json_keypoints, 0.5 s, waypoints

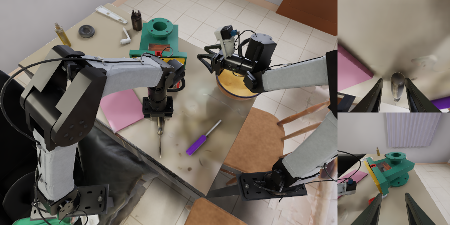R 443 -137 152, 64 74 -21, 76 -65 0, 49. L 261 39 14, -9 0 -100, -3 -100 0, 46. Camera -26 46 605, 46 -7 -89, -8 -100 4
{"right": {"points": [366.1, -226.2, 176.7, 416.7, -114.8, 151.8, 468.9, -159.9, 151.6]}, "left": {"points": [270.9, 39.0, 133.1, 259.5, 6.2, 13.5, 261.5, 72.7, 13.6]}}

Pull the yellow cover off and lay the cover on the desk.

{"right": {"points": [366.2, -226.2, 176.7, 416.6, -114.6, 151.8, 469.2, -160.1, 151.6]}, "left": {"points": [272.7, 38.5, 139.2, 262.8, 4.6, 19.6, 264.7, 72.2, 19.4]}}
